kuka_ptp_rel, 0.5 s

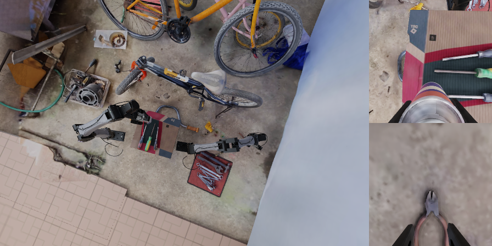R joints -71 145 113 -46 13 46, 135 -839 74, -14 -26 -96, -88 48 0, 44. L joints -54 90 99 -72 23 34, 163 4 396, -5 -56 -83, -100 7 2, 50. Camera 99 -269 1445, 8 1 -100, 17 -99 1

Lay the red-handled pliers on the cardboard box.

R: PTP_REL {A1 -0.79, A2 4.47, A3 -1.68, A4 6.98, A5 -0.13, A6 -0.42}
R: GRIP(44.1)
L: PTP_REL {A1 -0.02, A2 -3.67, A3 -11.71, A4 9.22, A5 0.53, A6 -0.31}
L: GRIP(7.7)
